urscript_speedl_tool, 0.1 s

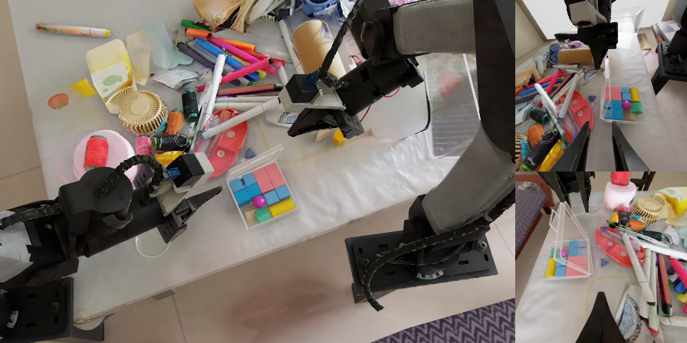R 58 642 328, -74 62 -26, -33 0 94, 0. L -73 623 236, 75 41 52, 50 15 -85, 30. Camera 700, 0 93 38, 100 0 0

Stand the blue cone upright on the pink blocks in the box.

speedl(in_tool([0.006, 0.049, 0.074, 0.19, 0.04, 0.17]), a=5) # right
rq_move(255) # right
speedl(in_tool([0.000, 0.000, 0.000, 0.00, 0.00, 0.00]), a=5) # left
rq_move(173) # left
